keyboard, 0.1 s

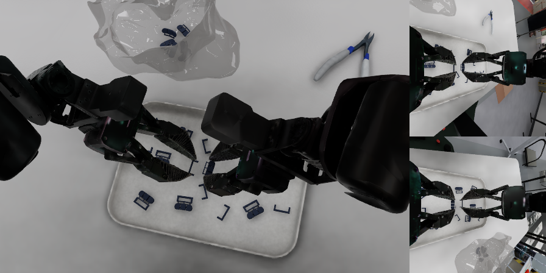R -45 801 270, -57 80 19, 30 -1 95, 27. L -86 804 279, 68 71 -20, -29 0 -96, 24. Camera 852, -7 92 37, 100 7 0

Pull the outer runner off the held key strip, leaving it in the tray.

R> r5 w3 i1 e1 x12 L> a1 f8 w1 x11
